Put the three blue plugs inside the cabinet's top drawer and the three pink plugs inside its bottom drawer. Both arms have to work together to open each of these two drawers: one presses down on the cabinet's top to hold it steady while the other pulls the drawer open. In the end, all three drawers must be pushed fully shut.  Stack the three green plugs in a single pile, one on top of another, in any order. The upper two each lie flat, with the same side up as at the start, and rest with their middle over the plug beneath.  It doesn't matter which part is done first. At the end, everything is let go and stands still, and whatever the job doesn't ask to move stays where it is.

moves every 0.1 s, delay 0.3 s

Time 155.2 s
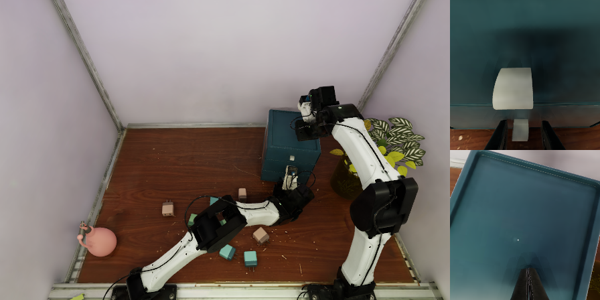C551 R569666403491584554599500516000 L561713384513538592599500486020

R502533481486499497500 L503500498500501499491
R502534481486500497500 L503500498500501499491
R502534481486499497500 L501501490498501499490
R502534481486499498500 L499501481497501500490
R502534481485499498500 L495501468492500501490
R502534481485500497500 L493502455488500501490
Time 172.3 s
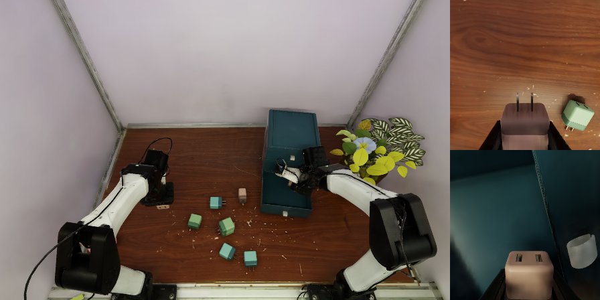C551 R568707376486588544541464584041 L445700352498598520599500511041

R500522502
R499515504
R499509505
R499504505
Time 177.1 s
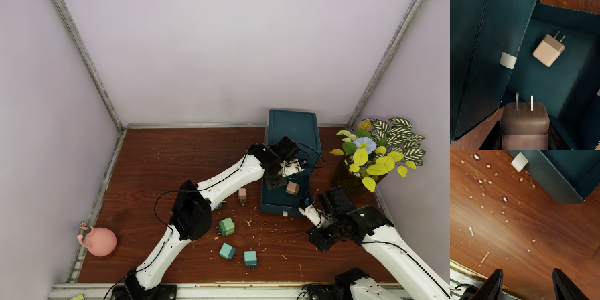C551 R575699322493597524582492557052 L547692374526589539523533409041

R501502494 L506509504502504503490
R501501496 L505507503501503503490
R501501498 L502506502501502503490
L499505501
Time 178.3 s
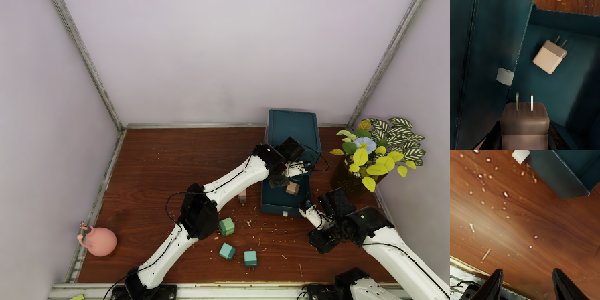C551 R575700321493597522582493556052 L550695375525589539517536408041

L500502500
hold
hold
hold
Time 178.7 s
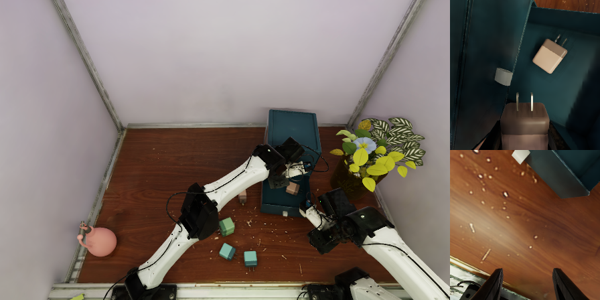C551 R575700321493597522582493556052 L550695375524589539517536408041

L500510500
L500521500
L500526500
L503514502502500496490
L508491506505500492490
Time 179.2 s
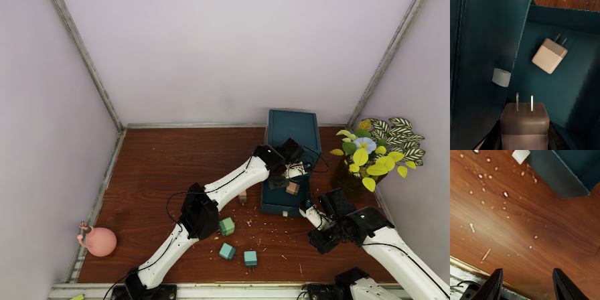C551 R575700321493597522582493556052 L549701375522590537516535408041

L509478507505500491490
L509469507505500491490
L507467506505500492490
L506468505505500493490
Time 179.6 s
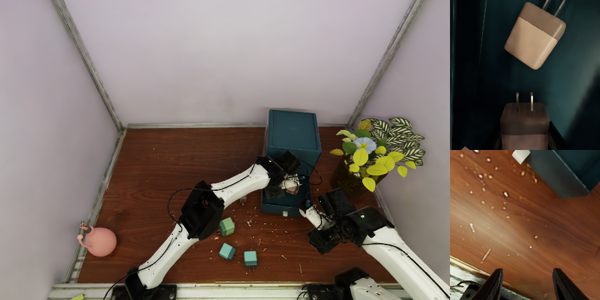C551 R575700321493597522582493556052 L548713374518592535514533407041

L505468504504500493490
L504471504504500494490
L503480503503500496490
L501502502
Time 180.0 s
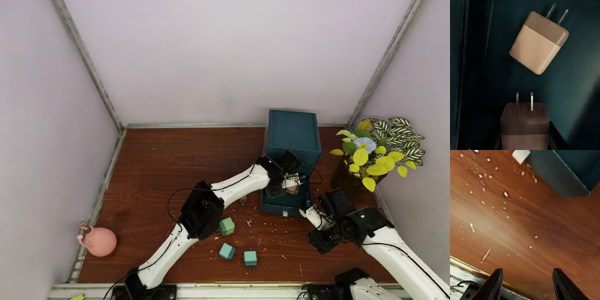C551 R575700321493597522582493556052 L549710375521590537515534407041

L499522501
L498532500
L498531499
L501522501
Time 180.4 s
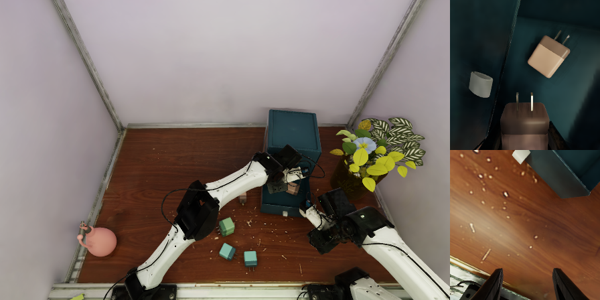C551 R575700321493597522582493556052 L550705376526588540517537409041

L501518502
L501514502
L499512501
L498511500
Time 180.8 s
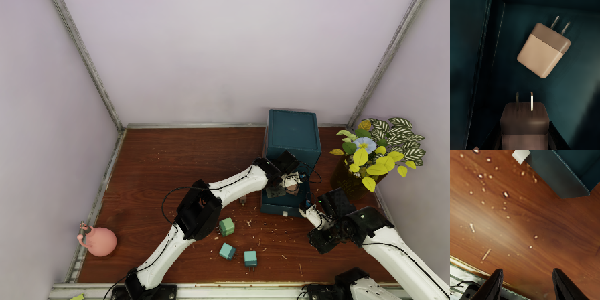C551 R575700321493597522582493556052 L550711375525588540517537409041

L497512499
L497513499498500502514
L497513499498500502511
L497511498498500502509
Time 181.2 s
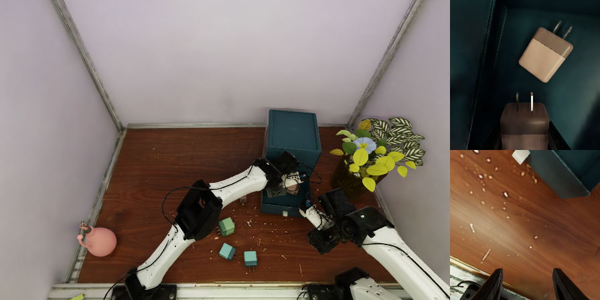C551 R575700321493597522582493556052 L550711376526587541517537409041

L498511498
L498511498
L498509498
L498500498
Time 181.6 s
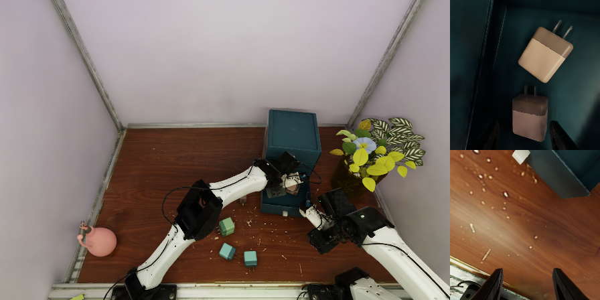C551 R575700321493597522582493556052 L550711376526588541517537409052

L498492498
L499476498
L500461499
L496454496500498499500
L488458490500496500500
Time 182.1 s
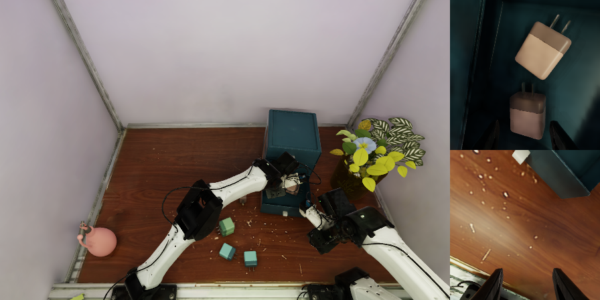C551 R575700321493597522582493556052 L549710375525589540517536408052

L485476488499496502500
L478469483501492498500
L475462478504489494500
L475459477506488492500
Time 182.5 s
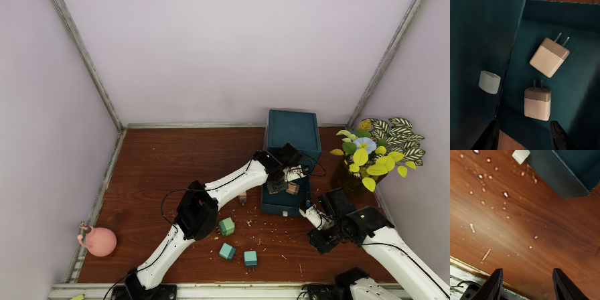C551 R575700321493597522582493556052 L549701375525588540518536408052

L481455478510486488500
L482459479511485486500
L479467477510484486500
R500492503500502501500 L479473476509483485500
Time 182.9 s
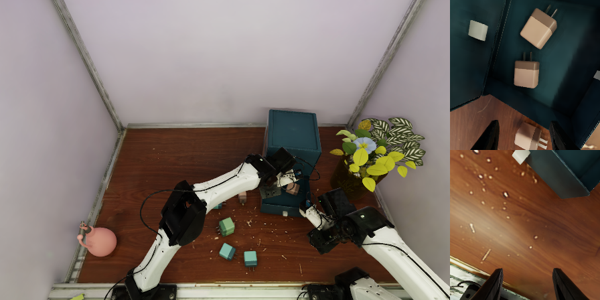C551 R575700321493597522582493556052 L539695366522588542526536410052

R501484507500505501500 L480476475510482484500
R501476510500506502500 L481479474509482484500
R499465515501509502508 L483484473509483484500
R497460516500511503508 L485488473509483483500
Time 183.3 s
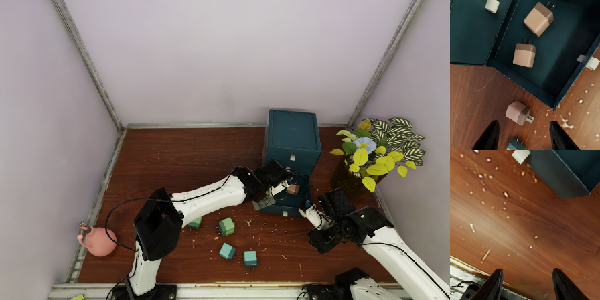C551 R575700321493597522583493556052 L530691355523584550539539417052

R496457516498512503505 L484492473509482484500
R491459517497513503500 L488497474508482485500
R487462516496514502500 L491500476508482486500
R483465515495514502500 L491504477508482487500
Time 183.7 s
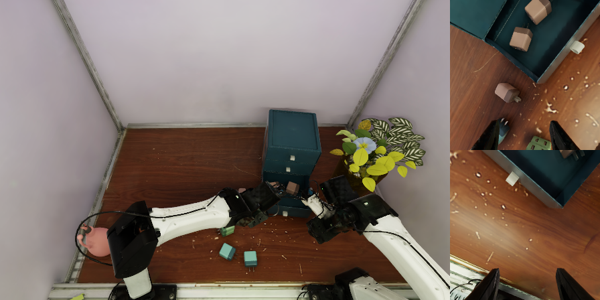C551 R573688328493597524587494549059 L524693343524579556552538424052

R489476507496511501500 L493499487507485489500
R487480509496511501506 L495497492507486491500
R482482510495512500506 L498495495507486491500
R473478518495512500500 L497500492507487492500
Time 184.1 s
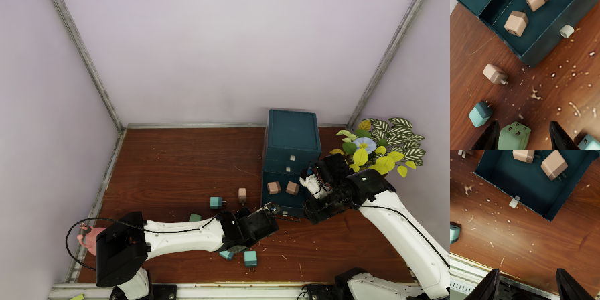C551 R568677335492597523592499540059 L521699332522575562562538432052

R469484522495513500500 L497501493506490495500
R470491521495513499500 L496499500505492497500
R470495520495513499500 L497496505504493498500
R481497513497510498500 L497496505504495499500
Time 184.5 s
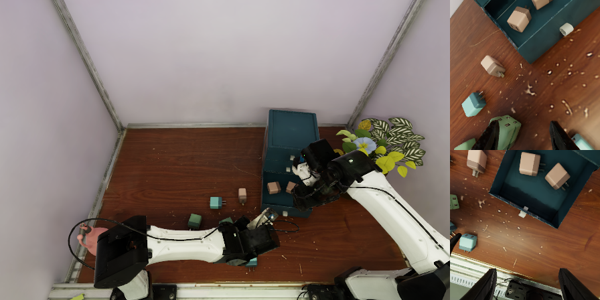C551 R559672341492598519595502532065 L521700328521572566570536438052

R481501513497510498500 L498497505503496499500
R479505514497509498500 L498497504503497500500
R471509520496509498500 L499498503503497500500
R479508516497507498500 L499499502
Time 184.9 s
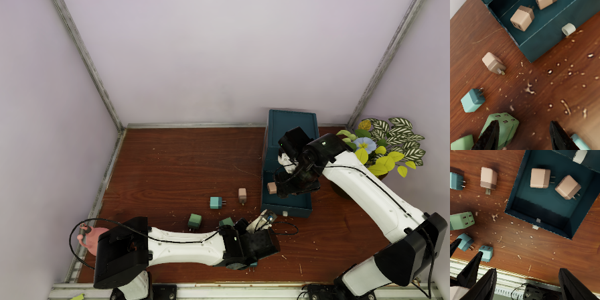C551 R550673346493599514597503524065 L520699329520570568573536441052

R480511515498507498500
R478513515498507498500 L501498500
R471516520498507499500 L501498500
R477515516498506499500 L501498499
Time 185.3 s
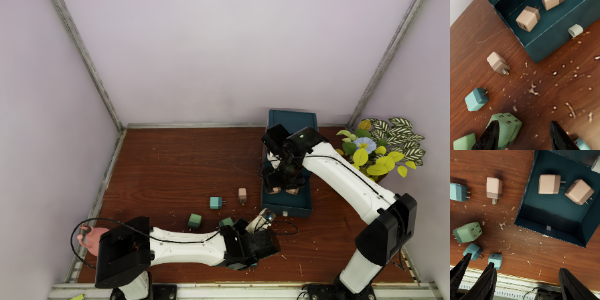C551 R542677352495599509598503518065 L520699330518569570574537444052

R479518515498506499500 L501499499
R479519515498506499500 L501499499
R472523519498505499500 L501498500
R478520515498504499500
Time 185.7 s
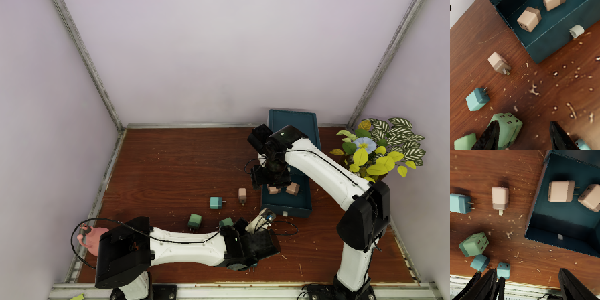C551 R534683356497600506599502514065 L520699330518568571574537445052

R479523513498504499500
R481520512498504500500
R480519514499504500500
R481519512498504499500
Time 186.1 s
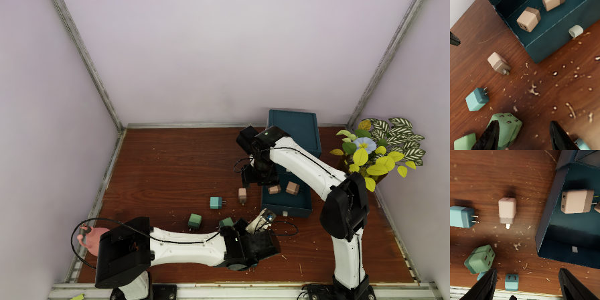C551 R527691361499600503599501510065 L520699330518568571574537444052

R486515508498503499500
R489511506499503499500
R491508504
R491507504
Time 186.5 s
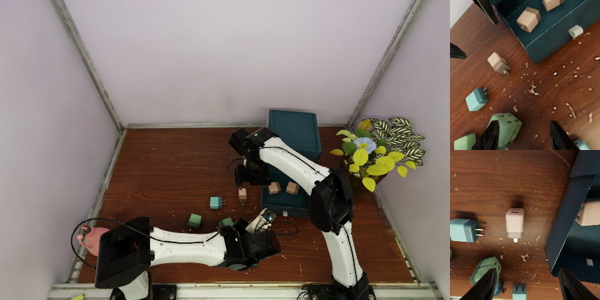C551 R522698365499600501600501507065 L520699330518568571574537444052

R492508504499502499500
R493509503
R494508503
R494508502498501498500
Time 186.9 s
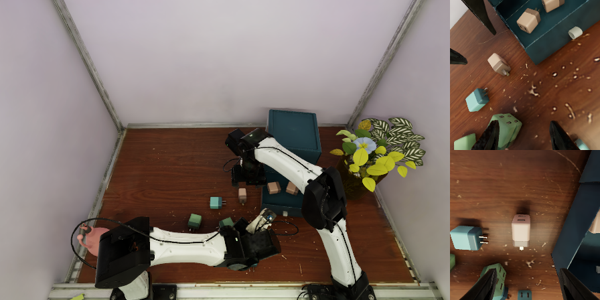C551 R519700367498600501600502506065 L520699330519568571574537445052

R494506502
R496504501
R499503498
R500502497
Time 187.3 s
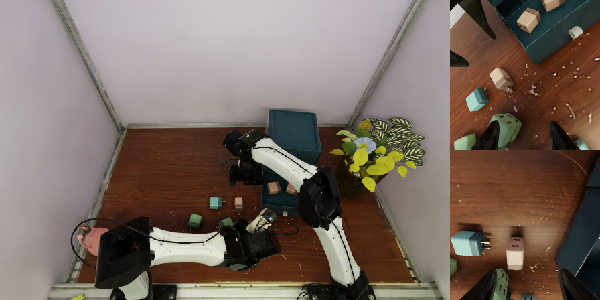C551 R517702369498600501600502505065 L520699330518568571574537444052

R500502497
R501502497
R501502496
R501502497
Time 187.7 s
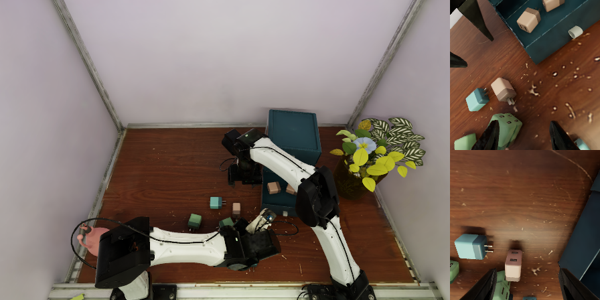C551 R517703369498600501600502505065 L520699330518568571574537444052

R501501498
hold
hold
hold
